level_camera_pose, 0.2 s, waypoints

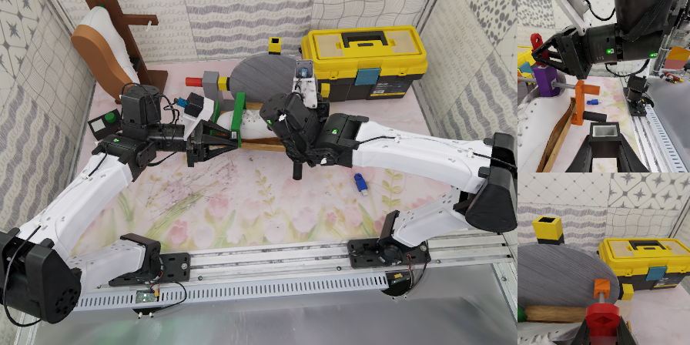R 92 537 494, 13 25 96, 99 -10 -10, 22. L -69 551 377, 99 15 3, 5 -8 -100, 22. Camera 833, -2 88 48, 100 2 0
R523634374513525596599490490022 L483638344599515503505492400022

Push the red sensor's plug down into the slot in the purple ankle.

R523637373512528595599487491000 L483638344599516503505492400000
